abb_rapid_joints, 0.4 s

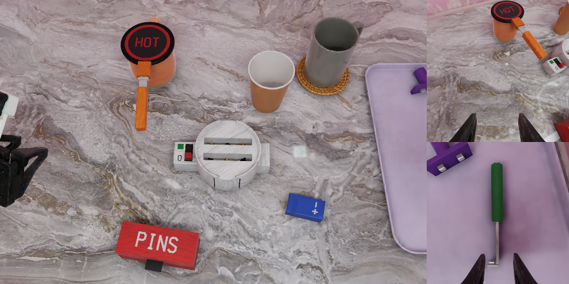R joints -24 90 44 -16 -6 -11, 322 -434 47, 46 -11 -88, -23 -97 0, 32. L joints 15 51 36 -34 29 28, 262 290 165, 69 -32 -65, -42 -91 0, 46. Camera -5 1 723, 45 2 -89, 1 -100 -2
T_ROB_R: MoveAbsJ [-23.6,90.1,44.0,-15.6,-5.9,-10.8], vmax, fine, tool0;
T_ROB_R: g_MoveTo 32.1;
T_ROB_L: MoveAbsJ [15.1,50.7,36.1,-33.9,29.2,28.4], vmax, fine, tool0;
T_ROB_L: g_MoveTo 46.0;

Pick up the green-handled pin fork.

T_ROB_R: MoveAbsJ [-22.8,95.6,44.7,-10.5,-5.4,-10.1], vmax, fine, tool0;
T_ROB_R: g_MoveTo 28.5;
T_ROB_L: g_MoveTo 45.6;
